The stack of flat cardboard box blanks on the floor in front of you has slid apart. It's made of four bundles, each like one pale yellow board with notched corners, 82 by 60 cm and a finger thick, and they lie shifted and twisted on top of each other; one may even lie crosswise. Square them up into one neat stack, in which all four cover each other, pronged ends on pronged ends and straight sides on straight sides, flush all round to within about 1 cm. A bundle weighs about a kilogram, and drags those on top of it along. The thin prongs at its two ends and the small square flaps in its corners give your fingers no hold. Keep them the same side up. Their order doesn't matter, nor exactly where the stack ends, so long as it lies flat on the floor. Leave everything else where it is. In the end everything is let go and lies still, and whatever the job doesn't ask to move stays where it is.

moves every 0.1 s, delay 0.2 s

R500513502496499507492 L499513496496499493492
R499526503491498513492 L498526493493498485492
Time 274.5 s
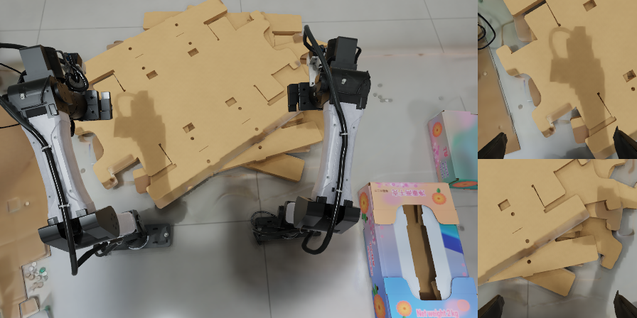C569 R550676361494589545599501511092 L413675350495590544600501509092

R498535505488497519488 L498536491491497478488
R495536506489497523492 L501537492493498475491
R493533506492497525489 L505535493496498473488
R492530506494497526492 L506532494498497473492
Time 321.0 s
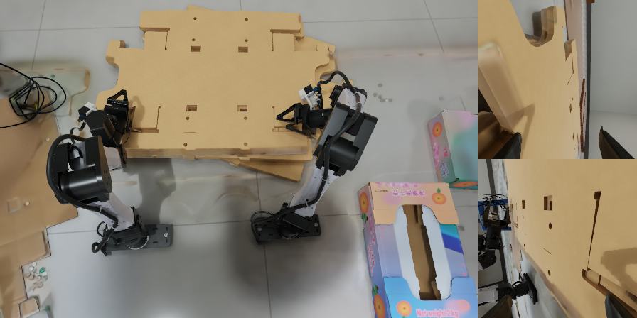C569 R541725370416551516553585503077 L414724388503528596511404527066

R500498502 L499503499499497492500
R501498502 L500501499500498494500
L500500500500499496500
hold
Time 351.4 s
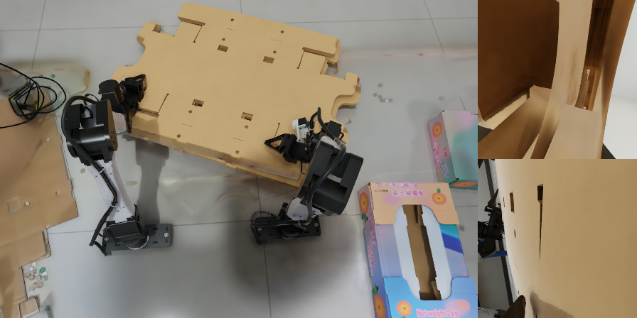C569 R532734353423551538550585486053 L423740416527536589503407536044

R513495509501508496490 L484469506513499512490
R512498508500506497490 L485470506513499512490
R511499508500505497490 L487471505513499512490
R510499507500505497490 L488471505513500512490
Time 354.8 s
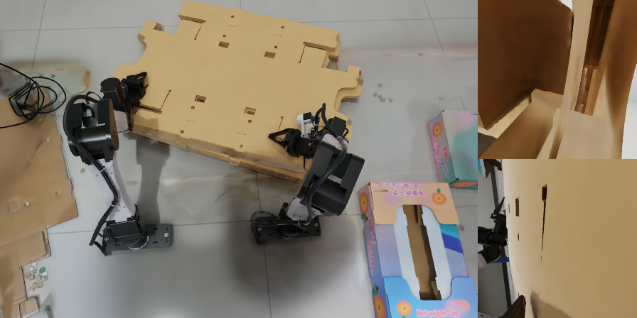C569 R535732358425550543550586488053 L425739418527535590501407536043

R506501514499500499490 L513480516509505508490
R506500513 L513480516509505507490
R506498513 L512480515509505507490
R507498513 L512480514509505507490
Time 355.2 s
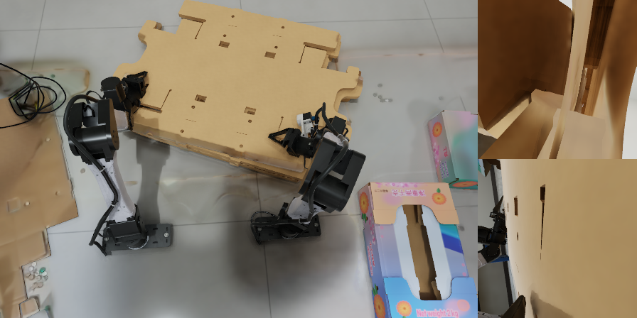C569 R535733358424550541549586487053 L425739419528535590502407535043

R507498513 L512480513509505507490
R507498513 L512480513509505507490
R507498513 L512480513509505507490
R507497512 L512480513509505507490
R506497510 L512480512509505507490
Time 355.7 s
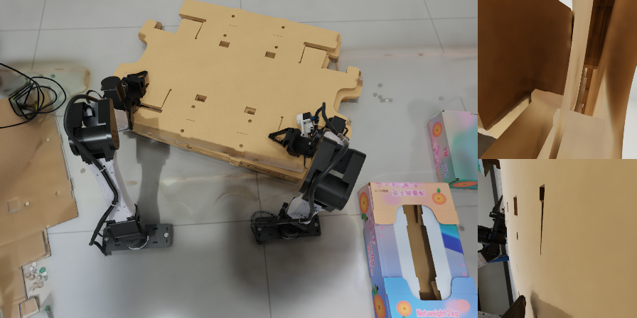C569 R535733358424550541549586487053 L425739420528535590502407535043

R506497510 L512481511509505507490
R506497510 L512480511509505507490
R506497509 L511481511509505507490
R505498508 L510481509509504507490
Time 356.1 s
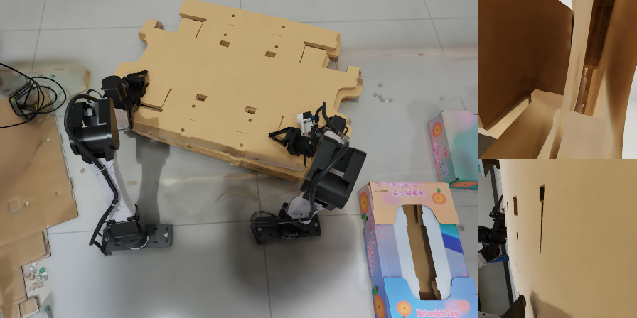C569 R535733359424550541549586487053 L425739420528535590502407535043

R505498507 L510481509509505507490
R503500503498501499490 L516479507510507507490
R501503498496501500490 L521476506511509507490
R499506494494501500490 L526474504512511508490
R497509490492501500490 L531472503513513508490
R495511486490501501490 L536470502514515508490
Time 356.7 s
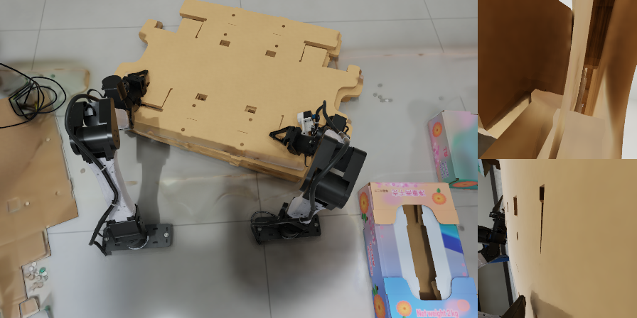C569 R535733359424550541549586487053 L425739420528535590502407536043

R493513482488500501490 L541468500515517508490
R492516478487500501490 L546466499515520508490
R490518475485500501490 L551464497516522508490
R490518475486500501490 L552464497516522508490
R490518475486501501490 L552464497516522508490
R490517476487501501490 L552464498516522508490
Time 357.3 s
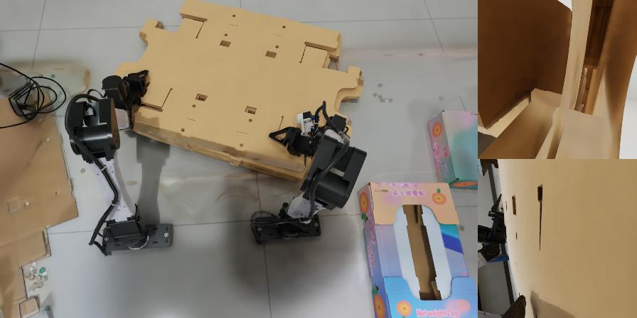C569 R535733358424551540549586485053 L426739420528534590502406535043

R489516476487501501490 L552464498516522507490
R489516477487501501490 L552464498516522507490
R489515477487501501490 L552464498516522507490
R489515477488501501490 L552464499516523507490
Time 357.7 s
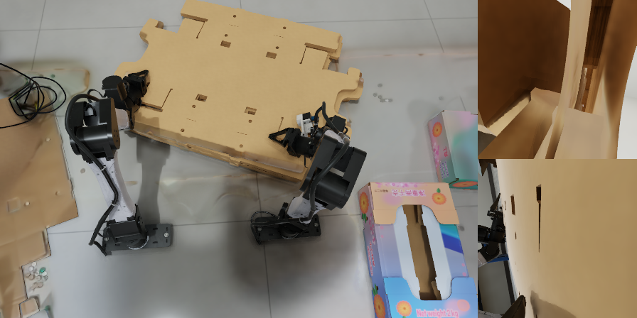C569 R535734358423551539549586485053 L426739420528534590503406535043

R489515477488501501490 L552465499515523507490
R489514477488502501490 L552464499515523507490
R489513477488502501490 L552464499515523507490
R489513477488501501490 L552464499515523506490
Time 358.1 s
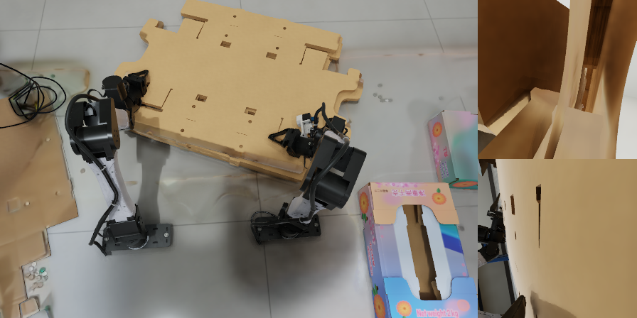C569 R535734358423551539549586485053 L426739420528534590504406534043

R490513478488501501490 L553464499515523506490
R492509485491501501490 L544466501514519506490
R495506490494501500490 L536469502512516506490
R495506490494501500490 L536469502512516506490
R496504493495501500490 L531470503511513505490
R498502497497501500490 L526471504511511505490
R499500499498501499490 L523472505510510505490
R500499501499501499490 L520473505509509505490
R501498503500501499490 L517474506509507505490
R502497505501501499490 L514474506509506505490
R503496507502501499490 L512475507508505505490
R503495509503501498490 L509476507507504505490
R503495509503501498490 L509476507508504505490
R503495509503501499490 L509476507508504505490
R504495508503501498490 L509476507508504505490
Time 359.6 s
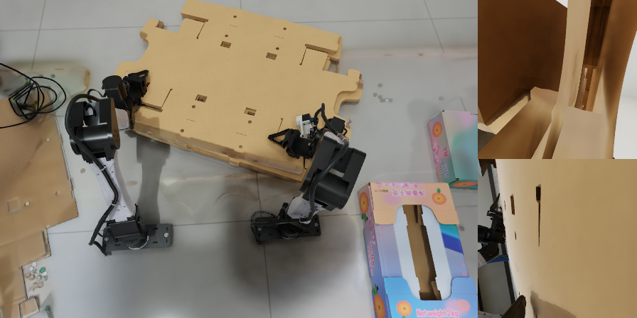C569 R534734357424551540549586484053 L426739420528534590504406534043

R503495508503501498490 L509476507508504505490
R504495508503501498490 L509476507508504505490
R503495508503501498490 L509476507508504505490
R503495508503501498490 L509476506507504505490
R503495508503501498490 L509476507507504505490
R504495508503501498490 L509476507508504505490
R504495508503501498490 L509476506508504505490
R504495508503501498490 L509477506507504504490
R504496505503502497490 L501475505508502506490
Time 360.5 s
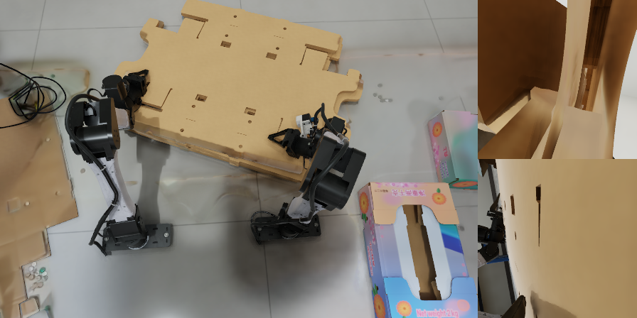C569 R534734357424551540549586484053 L426739421528534590504406535043

R504497503502502496490 L493473504509499508490
R504499501501503495490 L486471503510498509490
R505500498501504495490 L479470503511496511490
R504500498501503495490 L481471502511496510490
R503501498501503495490 L482472502510497510490
R502501498501502495490 L484472501510497510490
R502501498501502496490 L485473501510498510490
R503501498500502496490 L486474501510498509490
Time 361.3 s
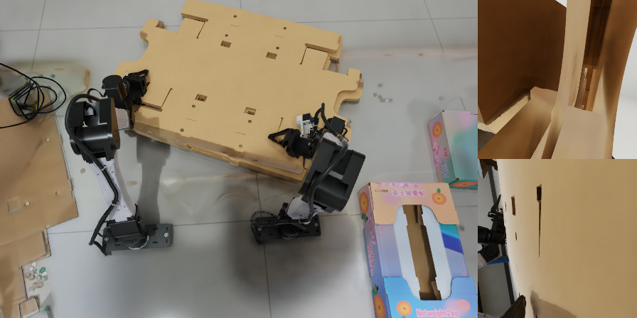C569 R534734358424551541549586484053 L426739421528534590504406535043

R503501498501501496490 L487474501510499509490
R502501498501501496490 L488475500510499509490
R502501498501501497490 L490475500510499509490
R501501497501501497490 L490476500509500509490
R501501497501501497490 L491476500509500508490
R501501497 L492476500509500508490
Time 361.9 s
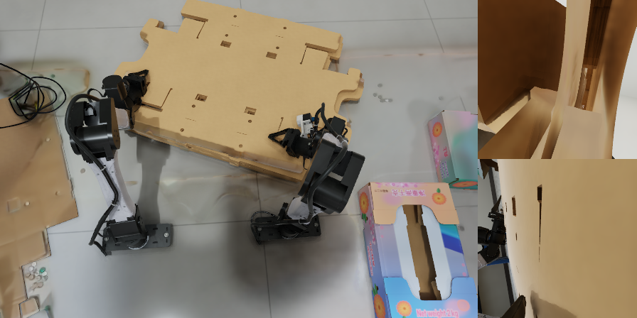C569 R534733358424551542549586485053 L426739421528534590504406535043

R501501497 L493477500509501508490
R502500499502500497490 L489478499509499508490
R503498502503500497490 L485479499508498509490
R504496505505500496490 L480480498508496509490
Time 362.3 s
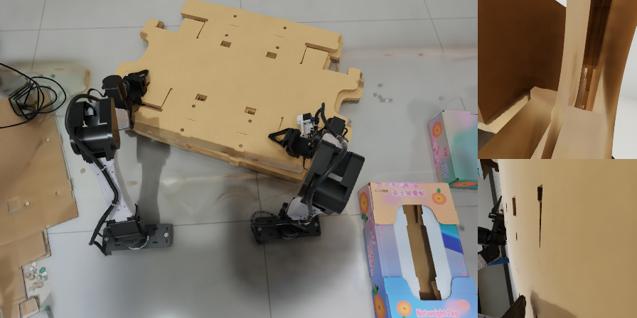C569 R535733358425551542549586485053 L426739421528535590503406535043

R505494508507500496490 L474481497508494509490
R507491511508500495490 L470483497507492510490
R508489513509500495490 L465484496506490510490
R509487516511500495490 L462485496506489511490
R511485519512500494490 L458486496506488511490
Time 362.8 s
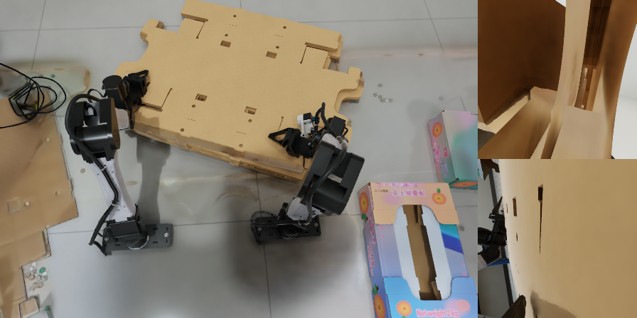C569 R535733358425551543549586485053 L426739420527535590503406535043

R511484519513500494490 L457486496505487511490
R511484519513500494490 L456486496505487511490
R511484519512499494490 L456486496505487511490
R510484518512499494490 L456486496505487511490
R510485518512499494490 L456486496505487512490
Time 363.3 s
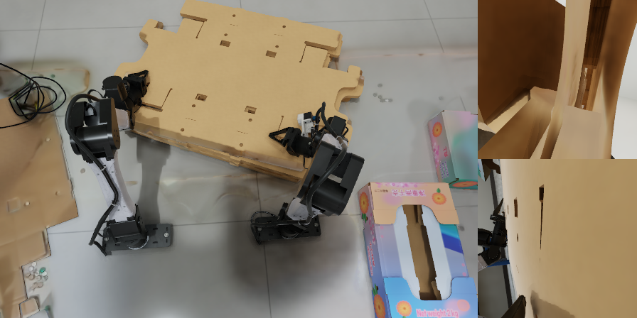C569 R535732359425550543550586486053 L426739420527534590502406535043

R510484519512499494490 L456486496505487512490
R510485519512499494490 L456486496505487512490
R510485519512499494490 L455486496505487511490
R510485519512499494490 L455486496505487512490
R510485519512499494490 L455486496505487512490
R510484519512499494490 L455486496505487512490
R510484519512499494490 L455486496505487512490
R508488516509499495490 L466484498506491511490
R505491513507498496490 L475483499506494510490
R506491513507498496490 L475483499506494510490
R505493511506498497490 L482482500507496509490
R504495509505498498490 L489481501507498508490
R503497507504498498490 L491480502507500508490
R502498506503498498490 L493480502507501508490
R501499505502498499490 L496479503508501507490
R501500505 L499478503508502507490
R501501504501498499490 L502478503508503507490
R500501503 L504478504508504507490
R500502502500498500490 L507477504508505506490
R500503502 L508477504508505506490
R500502502 L507477504508505506490
R500502502 L508477504508505506490
R500502502 L507477504508505506490
R500502502 L507477504508505506490
R500502502 L507477504508505506490
R500501502 L507478504508505506490
R500500502 L507478504508505506490
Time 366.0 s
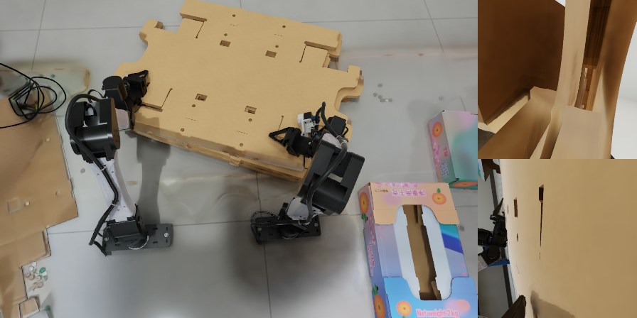C569 R535733359425550543549586486052 L425739420527534590503406535043

R500499502 L507478504508505505490
R500499502 L507478504508505505490
R500499502 L507478504507505505490
R500500501501499499490 L500476503508503507490
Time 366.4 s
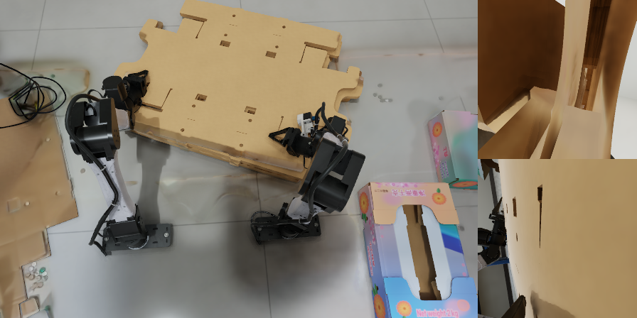C569 R535733359425550542549586485052 L425739420527534590503406535043

R501500500500499498490 L492474502509501509490
R501501498 L485472501510499511490
R501502497500498497490 L477471501511497512490
R501502497501499497490 L479472500510497512490
R501502497 L481472500510498512490
R501502497 L482473500510498511490
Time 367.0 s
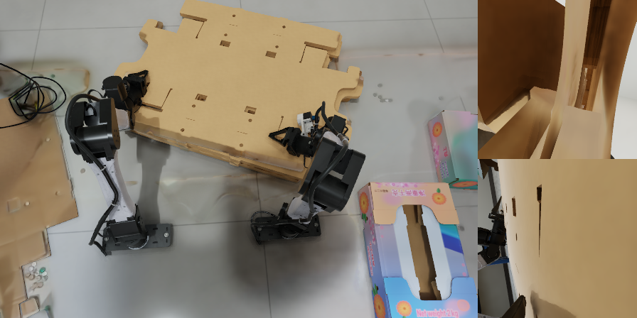C569 R535733359424551541549586485052 L425739420527534590503406535043

R501502497 L484473500510498511490
R500502497 L485474499510499511490
R500502497 L486474499510499510490
R500502497501499498490 L487475499509499510490
R500501497 L488475499509500510490
R500501497 L489476499509500510490
R500501497 L490476499509500509490
R500501497 L491476499509501509490
R500500497 L492477498509501509490
R499499497502499500490 L488478498508499509490
R498499498 L485479498508498509490
R497499498 L479480497507496510490
R497499499502498501490 L474482497507494510490
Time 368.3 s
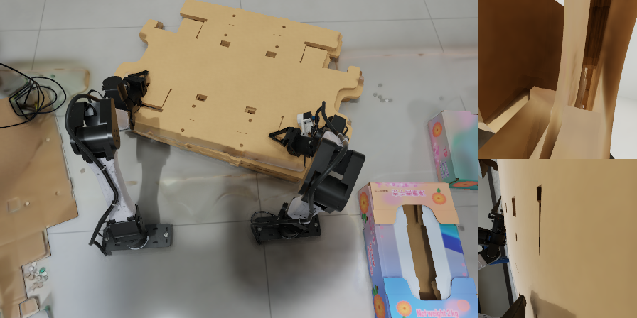C569 R535733358425551541550585485052 L426739420527534590503406535043

R497498499502498502490 L469484497506493510490
R496497500503498502490 L465485496505491510490
R495496500503498502490 L461487496505489511490
R495496500503498503490 L458488495504488511490
R494496500503498503490 L456489495504488511490
R494496500503498503490 L455489495504487511490
R494496500503498502490 L455489496504488511490
R494496500503499502490 L454489496504488511490
R493496500503499502490 L454488496504488511490
R494496501503499502490 L454488497504488511490
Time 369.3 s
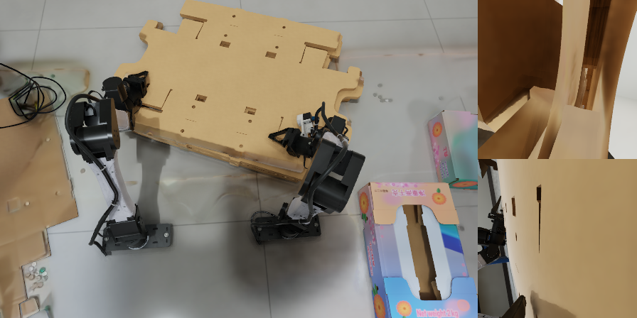C569 R535733358425551541550585485052 L425739420527534590503406535043

R494496502503499502490 L454488497504488511490
R495496502503499501490 L454488498504488511490
R495496502 L454488498504488510490
R495496503 L454488498504488510490
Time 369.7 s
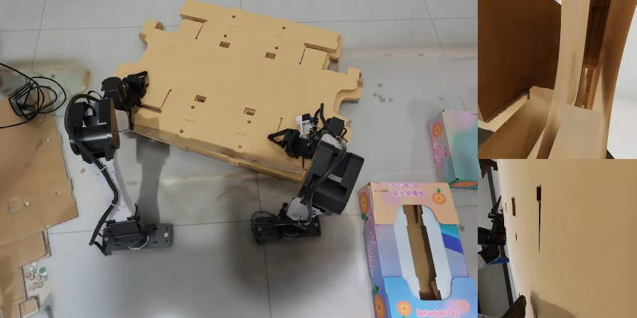C569 R534733357425551541550585485052 L425739420527534590503406535043

R496496503 L454488498504488510490
R497496503 L455488498504488510490
R497497504 L465486500505491509490
R498497505502499501490 L475484501505494508490
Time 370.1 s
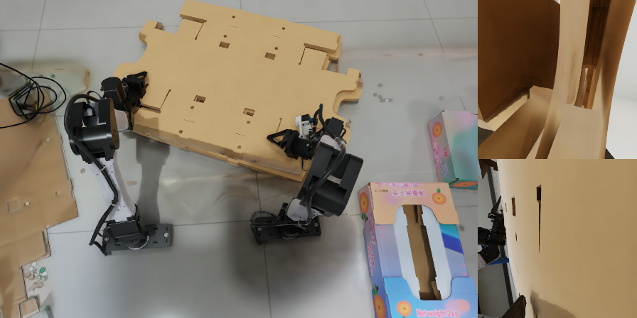C569 R533733357425551542550585484052 L425739419527534590503406535043

R498497504 L475484501505494508490
R498497505 L482482503506497508490
R498497505 L487481503506498507490
R499498505 L490480504506499507490
R499498505 L492479505507500506490
R499498506 L495478505507501506490
R499498506 L498478505507502506490
R499498506501500500490 L500477506507503505490
R499498506 L503477506507504505490
R499499506 L506476507508505505490
R500498506 L506476506508505505490
R500499505 L506477506508505505490
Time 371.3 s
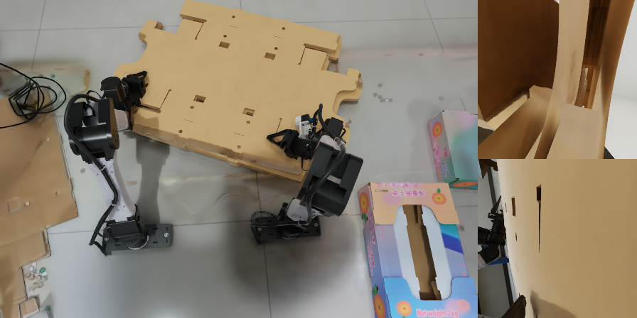C569 R533734357425551542550585484052 L424739420527535590504406535043

R500498506 L506477506508505505490
R500498506 L506477506508505505490
R500498506 L506477506508505505490
R500498506 L506477506508505505490
R500498506 L506477506508505505490
R500498506 L506477506508505505490
R500498506 L506477506508505505490
R500502505500500500505 L503477506508504505505
R501506503500500499500 L500477506508502505500
R502509503499501499508 L496477506508501506508
R503512502498501498500 L493477506508500506500
R503513501497501498514 L490478507508498506514
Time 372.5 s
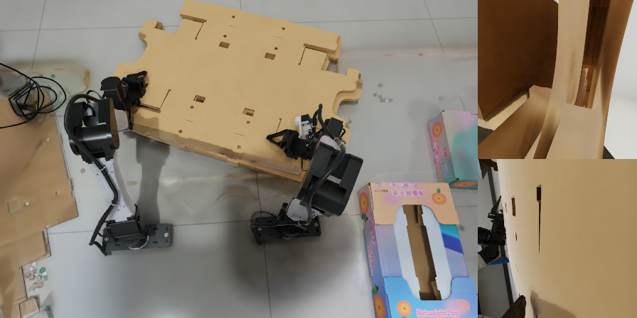C569 R533734357425551542550585485053 L424739420527535590504406535043

R501512499495503503500 L486477507508497506500
R497503497493504510506 L484475508508496508514
R492495496491505516500 L484476507507496509507
R492499493488506516500 L482482506503496511500
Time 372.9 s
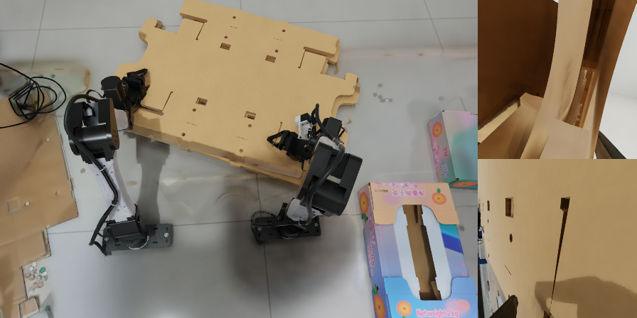C569 R536739358433561543564576492067 L425738420529534590502406534058

R493502491487507515500 L480489506499496514500
R494505490486508514500 L478493505497496516500
R496508488484509513500 L476498504496496519500
R497510486483510513500 L477502501493496519500
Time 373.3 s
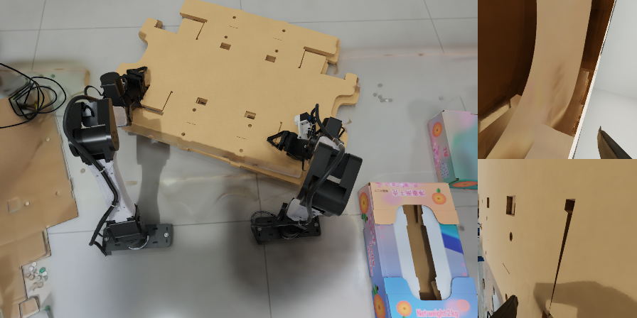C569 R536739358433561543566575496067 L425738421529539587503408540063

R498511485482510513500 L478507499491496518500
R499512483481509513500 L478510495490496517500
R501513482481510513500 L478514492489496516500
R508511481481510514500 L477512484492497514500
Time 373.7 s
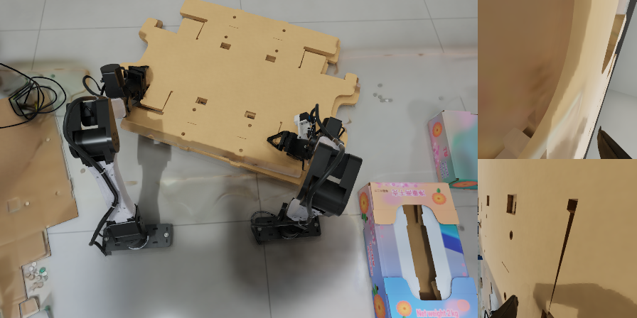C569 R536739358433561543566575497066 L426738421529550582509414550063

R513509480482509515500 L476511476496497512500
R517507481483508515500 L475511468497498510500
R517506483485506515500 L473507468499498510500
R510483487486507514500 L470475482503497512500
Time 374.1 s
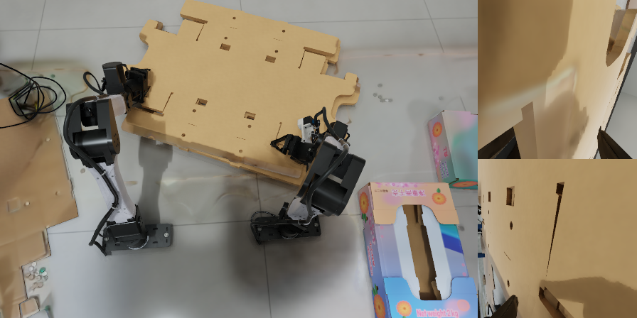C569 R540739354432561541565576495066 L427741417529559576512419558063

R503461491487507513500 L468452490504496513500
R500444496489509511500 L467434497505496514500
R502437500489510511500 L466424504508496515500
R505463499490507506493 L464445508507495517494
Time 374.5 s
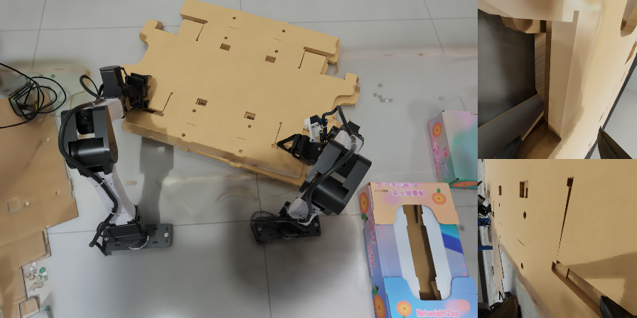C569 R543729351429560537564577496066 L430735409533562571510423563063

R510490499492503501493 L463472506504494518494
R511509496491500497490 L463498502499493519490
R512516493490498494493 L462508500497493520492
R513517493490497493489 L461506502498493521490
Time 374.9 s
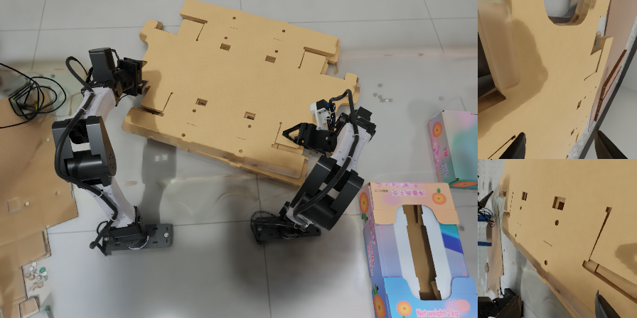C569 R545715353432562539570571507058 L430718410533561572511422562056

R513518493491496492492 L461506504498494522493
R513519493491496492489 L462507503497494522490
R512520492491496492492 L464509503496495523493
R512520492491496491489 L464512503495495523490
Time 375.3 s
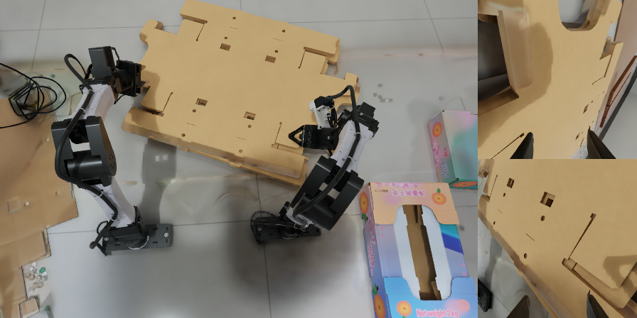C569 R550716353440571537580555523044 L428719409529567568512427567043

R512519493491495490493 L464514503495495523492
R512517493491495490490 L463517502494496523489
R512517493492495490492 L462518501493496523493
R513517492492496490489 L462517502494497523490
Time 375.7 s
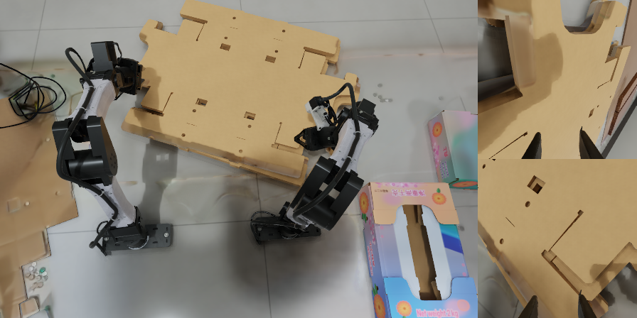C569 R554718353449579534584536541030 L428718408524573564515432571029

R512517492492496490492 L463516502494497523493
R512516492492496489489 L463516501493498523490
R512516492491496489492 L463516501493498523493
R513515491491496489493 L462515501493498523493
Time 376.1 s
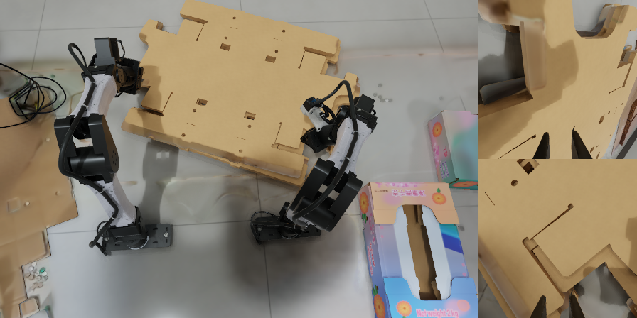C569 R558720354460586532580515558015 L427720407519579559518439577016

R514515491491496489500 L462514500493499523500
R514515491491496489494 L462514500492499523494
R514515491492496489500 L463513500492500524500
R514515491491497488500 L463512500492500524500
